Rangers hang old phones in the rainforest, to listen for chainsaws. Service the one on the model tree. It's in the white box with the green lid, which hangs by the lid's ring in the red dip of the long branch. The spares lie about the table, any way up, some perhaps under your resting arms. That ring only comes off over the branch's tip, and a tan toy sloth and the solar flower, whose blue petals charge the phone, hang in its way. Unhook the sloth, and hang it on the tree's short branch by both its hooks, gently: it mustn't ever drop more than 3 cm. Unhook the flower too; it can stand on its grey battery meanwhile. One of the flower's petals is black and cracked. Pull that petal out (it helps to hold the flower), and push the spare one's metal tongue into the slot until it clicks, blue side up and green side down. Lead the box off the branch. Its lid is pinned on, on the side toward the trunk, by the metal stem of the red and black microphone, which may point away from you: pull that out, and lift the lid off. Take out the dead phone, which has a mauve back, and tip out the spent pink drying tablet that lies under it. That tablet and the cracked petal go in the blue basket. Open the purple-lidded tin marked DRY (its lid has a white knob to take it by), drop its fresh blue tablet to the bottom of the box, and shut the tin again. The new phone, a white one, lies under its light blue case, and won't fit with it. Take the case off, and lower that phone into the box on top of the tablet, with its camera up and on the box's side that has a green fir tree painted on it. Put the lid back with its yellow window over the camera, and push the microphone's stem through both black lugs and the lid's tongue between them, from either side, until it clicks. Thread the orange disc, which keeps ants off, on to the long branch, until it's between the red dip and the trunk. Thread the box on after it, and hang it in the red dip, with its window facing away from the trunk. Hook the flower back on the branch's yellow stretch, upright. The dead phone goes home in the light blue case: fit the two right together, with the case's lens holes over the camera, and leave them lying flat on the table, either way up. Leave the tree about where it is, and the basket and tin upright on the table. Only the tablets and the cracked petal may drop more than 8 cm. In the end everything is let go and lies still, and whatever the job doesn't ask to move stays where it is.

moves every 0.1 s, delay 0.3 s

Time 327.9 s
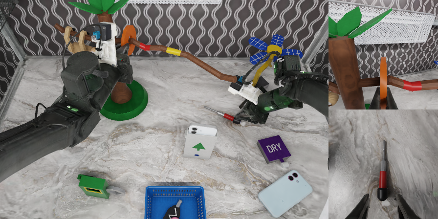C555 R558663362452583527550501587040 L473603373529504596596493471008

L496506502
L497506502
L497505502
L497506502
L497505502
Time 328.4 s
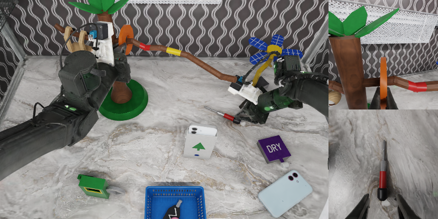C555 R558663362452583527550501587040 L472603374528504596596492472008

L498505502
L499505501
L500504501
L501504500
L501503500
L501503500
L501502500
L501502501
L501502501
L501502501
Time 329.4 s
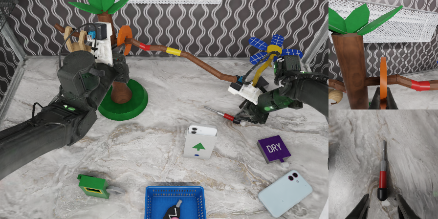C555 R558662362452583527550501587040 L471604374528505596596492473008

L501502501
L501502501
L501502501
L501502501
L501502501
hold
L501502501500500500524
L500501500500500500524
L500500500500500500520
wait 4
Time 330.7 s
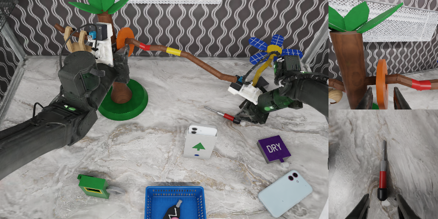C555 R558662362452583527550501587040 L471604374528505596596492473031

L496499485
L492498471
L490496467
L489486462501502502500
L489485460501504504500
L492494466499505505500
L496505469495509511524
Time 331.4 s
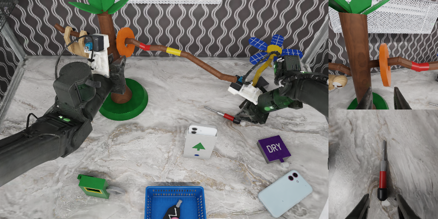C555 R558662362452583527550501587040 L468608368528509596596492473031

L500514473492512517524
L499522470489515521514
L497524469488516523500
L498526468488517524500
L499528467487518524500
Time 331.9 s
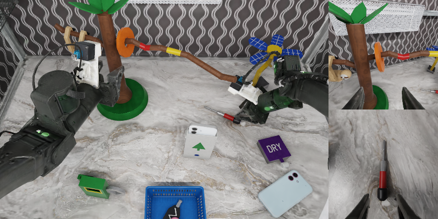C555 R558662362452583527550501587040 L467605357535513593593498464055

L499526466487519524500
L498521467488519523500
L498515467490519523500
L498513467491519522500
L498514466490519522500
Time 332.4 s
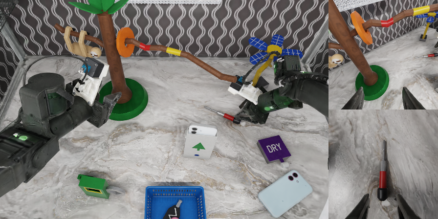C555 R558662362452583527550501587040 L466616346546538580583514446055

L496515465489519522500
L496515465489519522500
L495517464489519522500
L495519463488519522500
L496522463487520523500
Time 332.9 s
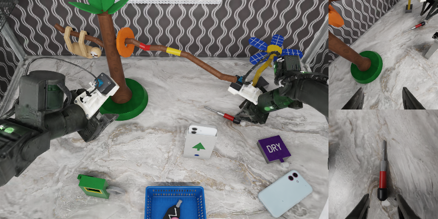C555 R558662362452583527550501587040 L466622336548560564565525428055

L496522463486520523500
L495523463486519523500
L492522462487518524500
L490521462487518524500
L489520463487518524500
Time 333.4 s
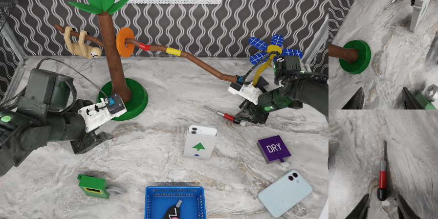C555 R558662362452583527550501587040 L465628326543578545541527413055

L488520464487517524500
L488520463487517524500
L487519463487517524500
L487512471489513519500
L486510475490511517500
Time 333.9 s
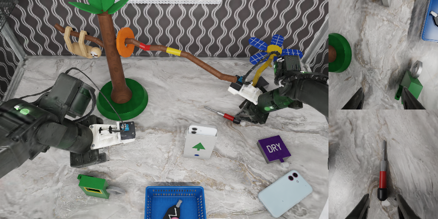C555 R558662362452583527550501587040 L465636315529592525515522404055

L487507477491510516500
L489507476492510515500
L489506478492509514500
L488505480493507512500
L488504482493507512500
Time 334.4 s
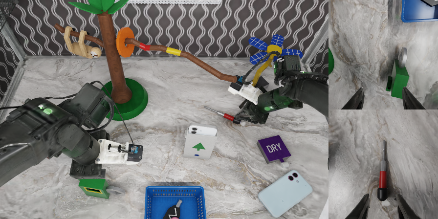C555 R558662362452583527550501587040 L464642308514598513497513401055

L489504482493507511500
L489504481492507511500
L489504481493507511500
L490501484494505509500
L490500486494504508500
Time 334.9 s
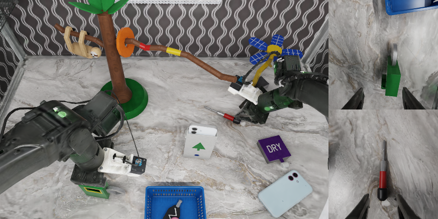C555 R558662362452583527550501587040 L463644304505600508488508401055

L489499488495502507500
L490499489495502506500
L491498490496502506500
L491498489496502505500
L492498490496502505500
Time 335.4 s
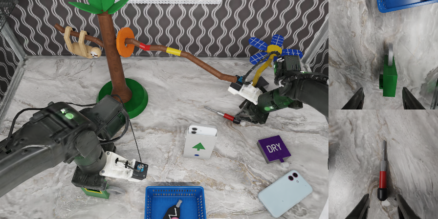C555 R558662362452583527550501587040 L463645302502600506485506401055

L493499492496501504500
L495499495497501502500
L498500497
hold
hold
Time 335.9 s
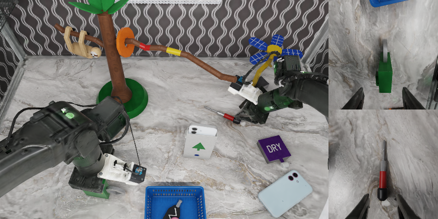C555 R558662362452583527550501587040 L461645300498600503483502401055

hold
hold
R494510503500502500495 L499512502
R490518506500503500495 L499522503
R487523507500504500500 L498529503
R488525509500504500500 L498530502500499500500
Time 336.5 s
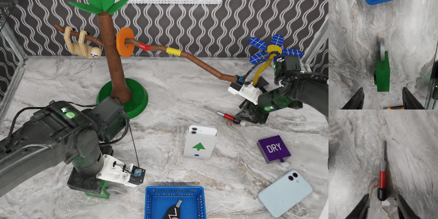C555 R558663362452583527550501587039 L461645300497600502482501402055

R492526510499504500500 L499525504
R495527509498503500500 L500520505
R497527507497503499500 L500517505
R497526505497502499500 L499515504
R496523505 L499515502
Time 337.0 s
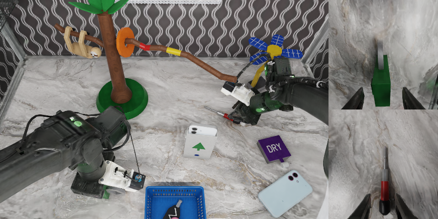C555 R553665363452583529551499586036 L460653299496600501481500402055

R496523505 L498515501
R496524505 L498515501
R497524504 L498514501
R498521504 L498511501
R500519503 L497508500
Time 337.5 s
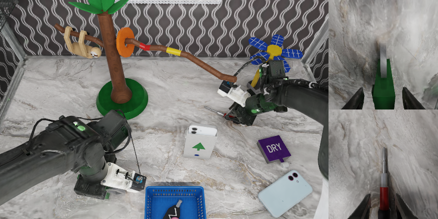C555 R552669365453583529552499585036 L461657300497600502482501402055

R500517502 L497506500
R500517502 L497506499
R500517501 L496506499
R500517501 L496506499
R500515501 L497505499
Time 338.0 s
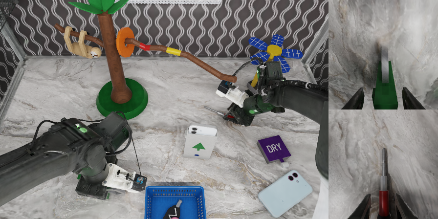C555 R551670365453583530552499585036 L461658301497600502482502402055

R500509501 L499502500
R500501502
hold
hold
hold
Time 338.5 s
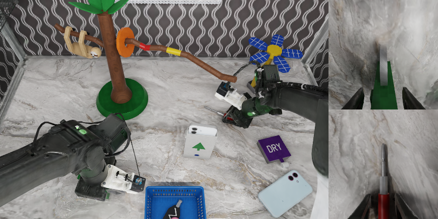C555 R551675366453584528553501585036 L460660300497600502482501402055

hold
R500500500500500500464 L500500500500500500460
R500500500500500500464 L500500500500500500460
R500500500500500500485 L500500500500500500462
R501500500500500500486 L500500500500500500474
R500500500500500500486 L500500500500500500473
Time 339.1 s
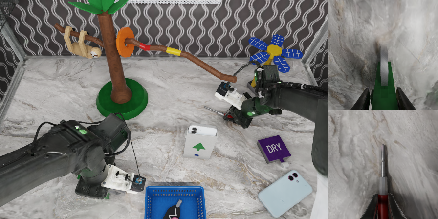C555 R551675366453584528553501585015 L460660300497600502482501402033

R500500500500500500486 L500500500500500500473
R502487499 L501485500500499499490
R503475499 L501471500
R514469492499496501490 L509459501499499492490
R525464485499494502490 L517452504499498486490
R530464480500492503490 L519455502498498483490
R536462476500490505490 L521460500497499482490
